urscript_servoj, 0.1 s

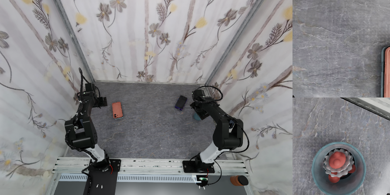R joints 1 98 73 -51 27 62, 359 -371 109, 21 -45 -87, -90 -44 1, 95. L joints 16 97 76 -46 0 0, 384 409 129, 39 11 -92, 26 -96 0, 95. Camera -109 72 891, 60 -3 -80, 1 -100 4
servoj([0.0240, 1.7058, 1.2718, -0.8976, 0.4719, 1.0893]) # right
rq_move(2) # right
servoj([0.2763, 1.6909, 1.3332, -0.8073, 0.0085, 0.0017]) # left
rq_move(2) # left

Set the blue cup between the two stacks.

servoj([0.0030, 1.7533, 1.2331, -0.7932, 0.4610, 1.0566]) # right
rq_move(0) # right
rq_move(0) # left
